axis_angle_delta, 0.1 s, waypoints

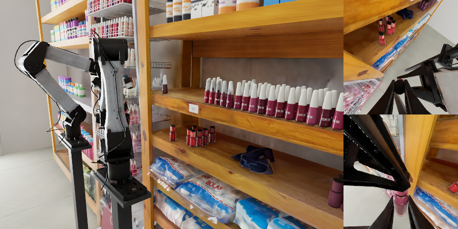R 188 116 100, 69 66 -30, 68 -73 -4, 28. L 201 128 151, 33 -68 -66, -78 -59 22, 21. Camera -273 -844 379, 59 78 -23, 80 -60 0

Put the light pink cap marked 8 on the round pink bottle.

right position: 0.1 0.0 0.0; rotation: -0.74 -0.43 0.52 0.4; gripper: 1.6
left position: -0.2 0.0 -1.0; rotation: 0.50 -0.83 -0.26 0.4; gripper: 0.7
